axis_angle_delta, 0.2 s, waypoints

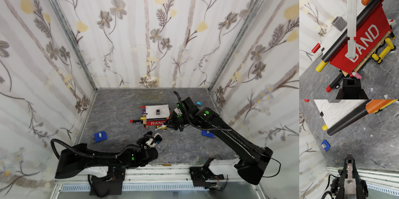R 211 -47 258, 19 60 -78, -37 -69 -62, 15. L 194 53 157, 92 -24 -30, -38 -68 -62, 19. Camera -127 63 893, 64 -2 -77, -1 -100 1

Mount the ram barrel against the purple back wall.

right position: -0.2 0.5 -0.8; rotation: 0.98 -0.17 -0.10 0.3; gripper: 0.0
left position: 0.0 0.0 0.4; rotation: -0.70 -0.50 0.51 0.9; gripper: 0.8
